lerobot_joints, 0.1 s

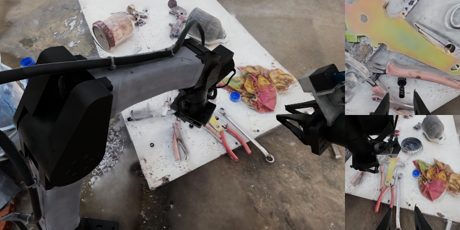R joints -17 63 44 -38 -45 -47, 278 -207 175, 57 58 -58, 70 -71 -1, 28. L joints -40 123 94 -63 1 -15, 307 -7 38, -2 1 -100, -42 -91 0, 31. Camera 54 -7 562, 46 10 -88, 11 -99 -5
{"right_j1.pos": -16.7, "right_j2.pos": 62.6, "right_j3.pos": 43.9, "right_j4.pos": -38.4, "right_j5.pos": -45.5, "right_j6.pos": -46.5, "right_grip.pos": 31, "left_j1.pos": -40.0, "left_j2.pos": 122.5, "left_j3.pos": 94.0, "left_j4.pos": -63.0, "left_j5.pos": 0.8, "left_j6.pos": -15.0, "left_grip.pos": 34}

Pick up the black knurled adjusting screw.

{"right_j1.pos": -16.7, "right_j2.pos": 62.6, "right_j3.pos": 43.9, "right_j4.pos": -38.4, "right_j5.pos": -45.5, "right_j6.pos": -46.5, "right_grip.pos": 31, "left_j1.pos": -39.9, "left_j2.pos": 122.9, "left_j3.pos": 92.9, "left_j4.pos": -61.6, "left_j5.pos": 0.8, "left_j6.pos": -15.2, "left_grip.pos": 32}
